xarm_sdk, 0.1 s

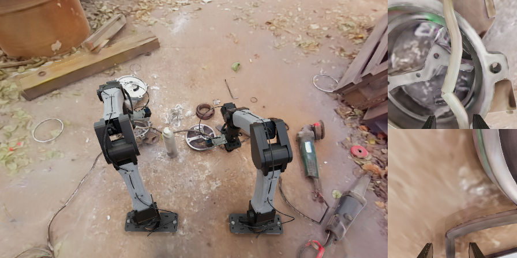R 335 -120 21, -2 -1 -100, 97 23 -2, 36. L 364 334 107, -3 -1 -100, -90 -43 3, 36. Camera -149 48 908, 55 0 -84, 1 -100 1
right.set_servo_cartesian([334.7, -120.1, 20.6, -178.9, 0.3, 103.4])
right.set_gripper_position(334)
left.set_servo_cartesian([364.0, 334.2, 107.2, 178.1, 0.4, -64.8])
left.set_gripper_position(331)

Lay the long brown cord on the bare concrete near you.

right.set_servo_cartesian([334.8, -120.1, 20.7, -178.9, 0.3, 103.3])
right.set_gripper_position(324)
left.set_servo_cartesian([363.9, 332.0, 113.2, 179.6, 0.1, -64.8])
left.set_gripper_position(321)
